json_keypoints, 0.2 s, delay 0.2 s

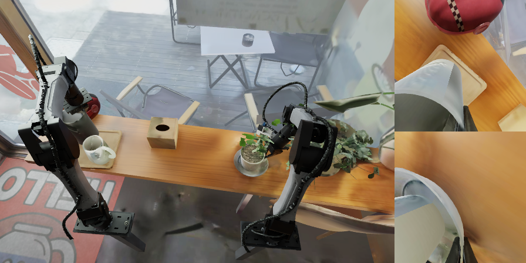R 309 -312 40, -23 39 -89, 39 -80 -45, 6. L 379 451 188, 20 14 -97, 70 -72 4, 8. Camera -170 -44 888, 57 3 -82, 7 -100 1
{"right": {"points": [336.7, -358.6, 147.2, 303.7, -302.1, 45.8, 313.7, -322.6, 34.4]}, "left": {"points": [355.5, 433.9, 304.4, 388.9, 440.4, 188.4, 369.2, 460.6, 187.3]}}

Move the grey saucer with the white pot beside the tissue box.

{"right": {"points": [333.4, -356.2, 165.3, 302.5, -297.1, 65.0, 310.2, -312.8, 55.4]}, "left": {"points": [356.0, 434.1, 305.2, 387.4, 444.3, 189.4, 373.4, 458.6, 188.6]}}
